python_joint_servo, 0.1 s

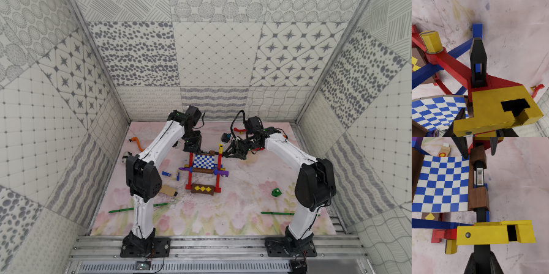R joints 21 105 89 -49 -38 -55, 366 -53 165, 8 70 -71, 99 -11 1, 16. L joints -26 117 118 -78 11 -109, 380 90 183, 11 -28 -95, 98 -11 15, 34. Camera -118 57 881, 64 -1 -77, 0 -100 0
right.servo_j([0.371, 1.838, 1.556, -0.848, -0.670, -0.955])
right.gripper.move(0.016)
left.servo_j([-0.451, 2.046, 2.062, -1.357, 0.190, -1.910])
left.gripper.move(0.034)

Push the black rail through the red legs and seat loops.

right.servo_j([0.367, 1.835, 1.551, -0.848, -0.669, -0.953])
right.gripper.move(0.000)
left.servo_j([-0.451, 2.055, 2.069, -1.369, 0.194, -1.911])
left.gripper.move(0.000)
